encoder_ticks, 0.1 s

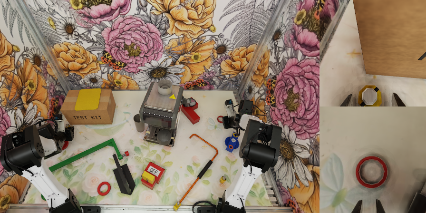R joints -19 114 71 -16 -16 -25, 458 -415 48, 57 9 -82, 17 -99 1, 17. L joints 30 114 43 35 21 14, 419 476 25, 84 7 -54, 9 -100 1, 47. Camera -124 -52 883, 64 1 -77, 1 -100 -1
1835,3349,2854,1870,1867,1767,17,2392,3346,2536,2444,2283,2209,47

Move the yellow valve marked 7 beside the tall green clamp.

1835,3349,2854,1870,1867,1767,16,2390,3369,2557,2453,2280,2208,4
